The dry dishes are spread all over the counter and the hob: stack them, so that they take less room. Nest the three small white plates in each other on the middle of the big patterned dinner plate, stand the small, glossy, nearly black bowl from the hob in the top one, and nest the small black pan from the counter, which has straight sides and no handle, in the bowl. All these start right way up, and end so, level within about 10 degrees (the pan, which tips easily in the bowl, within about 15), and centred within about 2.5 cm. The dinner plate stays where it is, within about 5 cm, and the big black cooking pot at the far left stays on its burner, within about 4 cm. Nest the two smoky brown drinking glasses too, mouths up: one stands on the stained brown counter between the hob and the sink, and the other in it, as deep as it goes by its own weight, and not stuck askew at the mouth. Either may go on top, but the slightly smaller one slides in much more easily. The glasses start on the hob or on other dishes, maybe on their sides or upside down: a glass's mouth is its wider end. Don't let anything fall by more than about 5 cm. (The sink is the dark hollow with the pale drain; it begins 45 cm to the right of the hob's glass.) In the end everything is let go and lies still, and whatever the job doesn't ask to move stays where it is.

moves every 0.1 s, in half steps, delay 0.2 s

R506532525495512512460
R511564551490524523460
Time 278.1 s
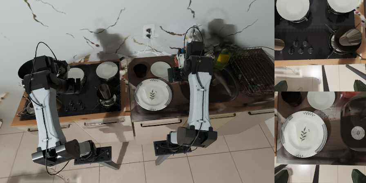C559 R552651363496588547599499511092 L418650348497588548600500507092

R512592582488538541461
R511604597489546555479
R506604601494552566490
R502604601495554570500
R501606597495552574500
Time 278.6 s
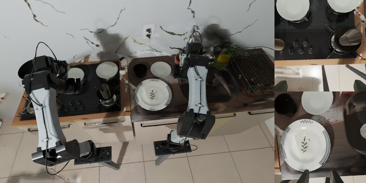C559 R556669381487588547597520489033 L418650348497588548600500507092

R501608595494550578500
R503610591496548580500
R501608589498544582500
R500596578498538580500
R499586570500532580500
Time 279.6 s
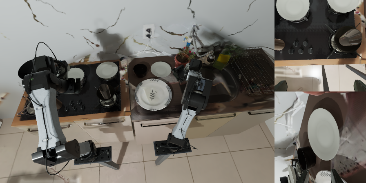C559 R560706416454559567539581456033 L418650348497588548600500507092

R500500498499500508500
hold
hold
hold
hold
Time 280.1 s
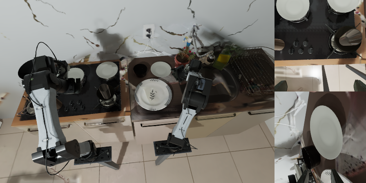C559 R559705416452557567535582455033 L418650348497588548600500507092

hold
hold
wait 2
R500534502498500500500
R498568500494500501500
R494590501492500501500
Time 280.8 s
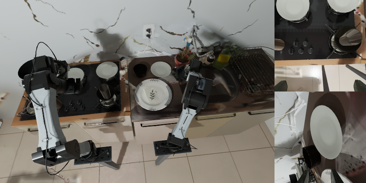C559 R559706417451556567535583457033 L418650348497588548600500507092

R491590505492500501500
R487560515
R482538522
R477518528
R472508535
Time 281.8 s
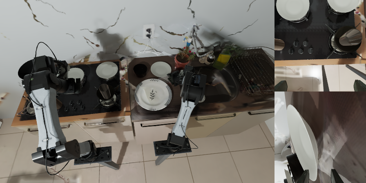C559 R555725422450558564533582453033 L418650348497588548600500507092

R493486527504502496500
R494486520505502494500
R494486520505500494500
R494486520503500494500
R494486520505500494500
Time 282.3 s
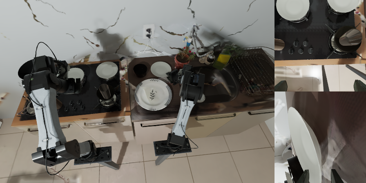C559 R554726424450558565532582452032 L418650348497588548600500507092

R494488516
R497494508
R501494506
R502496504
hold
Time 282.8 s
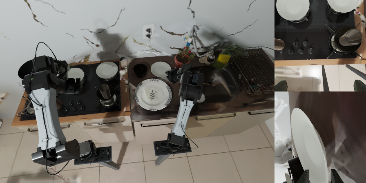C559 R553725426451558566534582453032 L418650348497588548600500507092

hold
R500498500500500500467
R500498500500500500467
R498498500500498500490
R496494500
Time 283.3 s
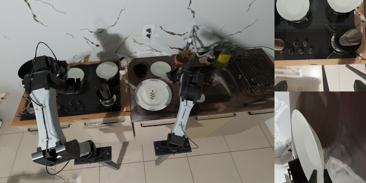C559 R553725426453559566534581453003 L418650348497588548600500507092

R496490500
R496490500
R496490502
R496490502
R498490502
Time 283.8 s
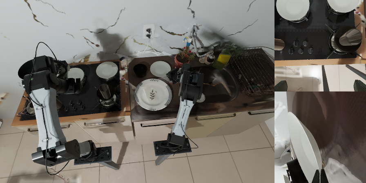C559 R553726426452559565534581452003 L418650348497588548600500507092

R498490504
R500492504
R500492504
R500494502
R500496502
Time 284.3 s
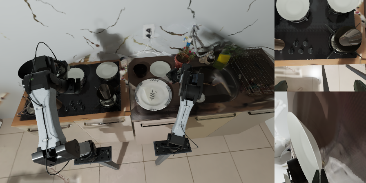C559 R553725426452558565535581453003 L418650348497588548600500507092

R500496502
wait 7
R504466500502502500498
R506436501504502500498
R505408474502500504498
R504380454503498506498
R489388410507484507498
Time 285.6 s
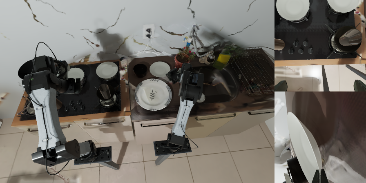C559 R552723424451561562534579449003 L418650348497588548600500507092

R477424367506474505498
R464476336500466502498
R454504329500462502498
R450514332502462502498
R448514334506464503498
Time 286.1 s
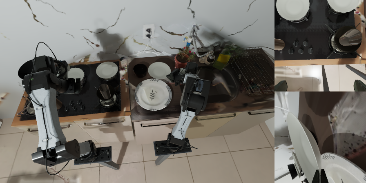C559 R547708401440559554538580454003 L418650348497588548600500507092

R454528355508470503498
R458544373506474503498
R474558417504482502498
R485562452506488503498
R494550477506494503498
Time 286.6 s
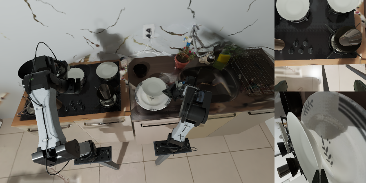C559 R539714375432559543546580462003 L418650348497588548600500507092

R493552473495498508498
R491542467489498509498
R491532467489500509498
R491524467491500509498
R491522467489500509498
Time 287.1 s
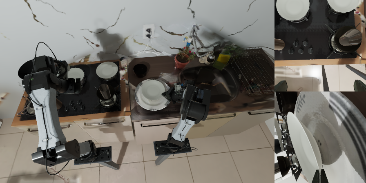C559 R540719377433558546549582469003 L418650348497588548600500507092

R491522467489500509498
R491522469489500509498
R493518473491500509498
R494512483493500505498
R497504492
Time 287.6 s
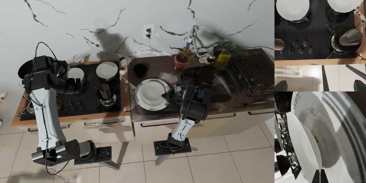C559 R539721374431558544547582467003 L418650348497588548600500507092

R498502496
hold
hold
hold
R500502500500500500514 L467528509494482499494
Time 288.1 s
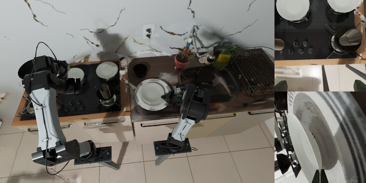C559 R539721373430557544546582466003 L418650348497588548600500507092

R500500500500500500508 L432554517490464499494
R514488497 L391580528488440501500
R531478495502504496500 L371590530488428503500
R540462500509502493500 L359592524493420507500
R545446508515500487500 L355590520497416508500
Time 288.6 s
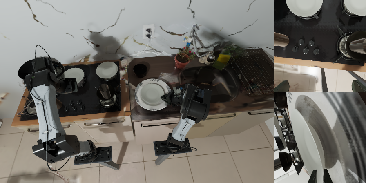C559 R539721370428555541542583462011 L404661353487590542595500530087

R537426510518494484500 L356590512501416510500
R525416507520490482500 L356588510505416511500
R489400531524490482500 L365582505511420513500
R458388556528492485500 L371574502515424513500
R429382571521498494500 L396554496515436513500
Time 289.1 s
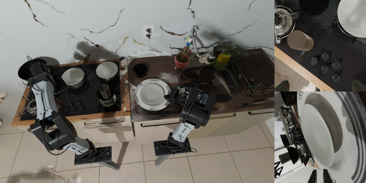C559 R543709368427554542542584466011 L374680360461586532568503573087

R416384576514506503500 L418538492513448511500
R411386572503514514500 L451518491507466507500
R409386567496520520500 L473508489504480504500
R411382564493526527500 L485502492502488504500
R413378564491530531500 L488500495500492504500
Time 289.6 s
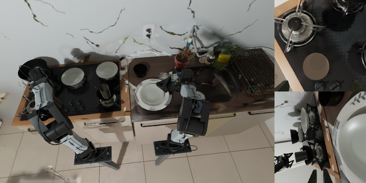C559 R524687381422543546541590484011 L360688361448582526545500589087

R422380559486532539500 L489502493500494504500
R428378555484534545500 L490502495500494504500
R447394547484534543500 L492502495
R462406540484532539500 L494502495
R485434533488528525500 L496502498
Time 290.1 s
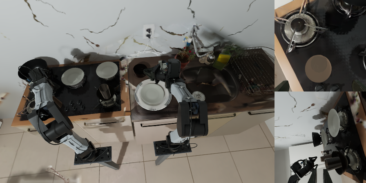C559 R505667390418524551517597481011 L359687360446581525542500591087

R499450528492524515500
R506460525499520508500
R504460522504516504500
R504462520506514503500
R504462520508514501500
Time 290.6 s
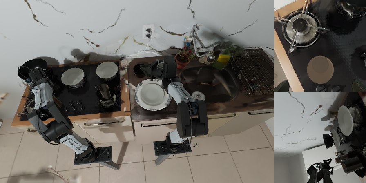C559 R502663392419521554506596471011 L359688360446580524541500591087

R504470517508512499500
R505480511506510499500
R505486507504508498500
R504490502
R502494502
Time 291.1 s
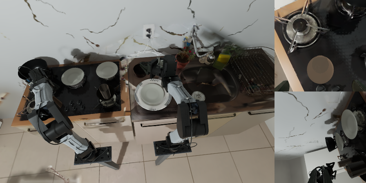C559 R502659394422519559504596474011 L359688360446580524541500591087

hold
hold
R498502498
R498502498
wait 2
L500532498498500498500
L498564498496500496500
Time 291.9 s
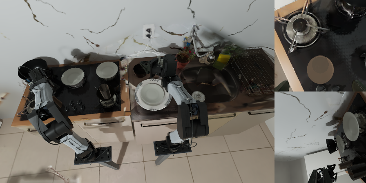C559 R503658395422519560504597474011 L359688360446580524541500591087

L496580498494500495500
L492576501496502496500
L489554505
L489540507
L489528509
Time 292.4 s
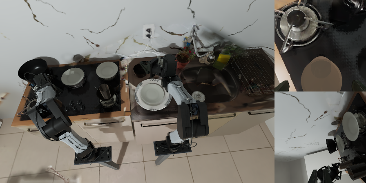C559 R503658394422519560504597474011 L357701360446581523540501592087

L489522511
L493512507
L499504508
L501496508
L501494508
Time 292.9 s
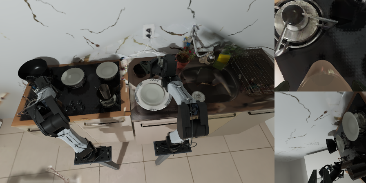C559 R503658394422519560504597474011 L355706361447582522540501592087

L501494508
L501494508
L501494508
L499494506
L499494506
L497494506
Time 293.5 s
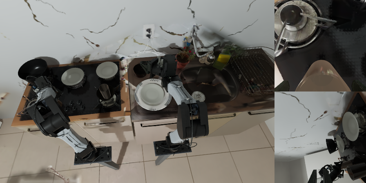C559 R503658394422519560504597474011 L355706361447582523541501591087

L498494504
L498494504
L498494504
L498494504
L498494504
L498496502
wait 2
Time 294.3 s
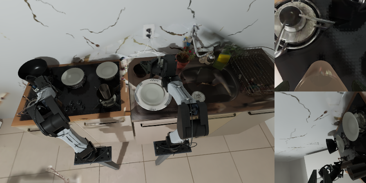C559 R503658394422519560504597474011 L355706361447582524541501591087

L500500500502500502460
L500500500502500502460
L502502498500500500460
L502502496500500500460
L502502496500500500460
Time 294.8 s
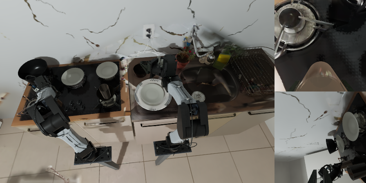C559 R503658394422519560504597474011 L354705362447581524542500591055

L502502496500500500460
L502502496
L502502496
L502502496
L502502496
L502502496
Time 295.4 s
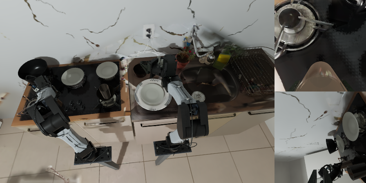C559 R503658394422519560504597474011 L354705362447581525542500591055

L502502496
L502502496
L502502496
L502502496
L502502496
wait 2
R500500500500500500540 L502468502500500502490
R500500500500500500540 L501434508504500502490
R500500500500500500540 L526400527514504499490
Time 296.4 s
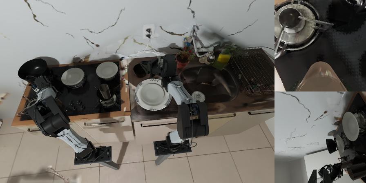C559 R503658394422519560504597474031 L355705361447581524542500591055

R500502500500500500536 L541372550530506499490
R500500500500500500525 L576354586551508493490
R500500500500500500507 L604350607566510486490
L628372613569510473490
L642394608568512460490
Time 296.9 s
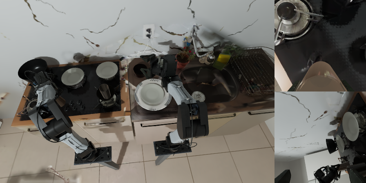C559 R503658394422519560504597474085 L367693366455583534546489588055

L651412605561514452490
L659420600558516445490
L668426595552520441490
L672430587546522436490
L679434576539524431490
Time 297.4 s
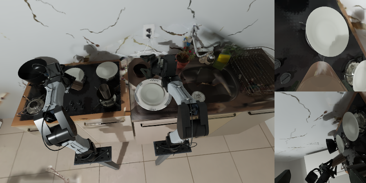C559 R503658394422519560504597474085 L396682384481575563545449574055

L682436568533526429490
L685440558527528426490
L688444552521532426490
L689452545511536427490
L691460539505540426490
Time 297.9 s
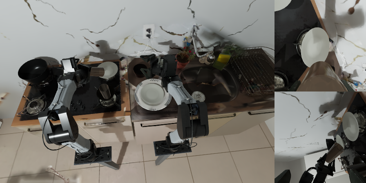C559 R503658394422519560504597474085 L430672398520559578529420553055

L686456532501540430490
L680440526501542432490
L659434516500540438490
L639424514501536446490
L606428508500530456490
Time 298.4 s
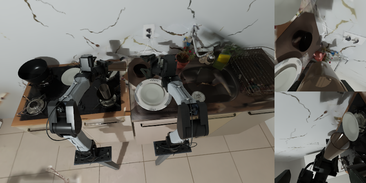C559 R503658394422519560504597474085 L464671404558543569507413548055

L584432506501526466490
L556442505504518476490
L537448508506514484490
L525450508509510489490
L521454510509508491490
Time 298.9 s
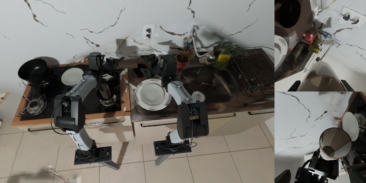C559 R503658394422519560504597474085 L476667404572533561496414551055

L521454510511508493490
L519456510511508493490
L518462506511508495490
L512474501506506497490
L506490501
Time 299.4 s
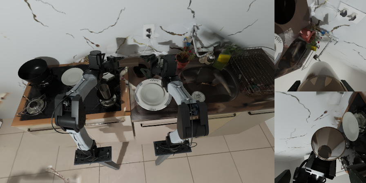C559 R503658394422519560504597474085 L478663405574529560495413548055

hold
hold
hold
hold
hold
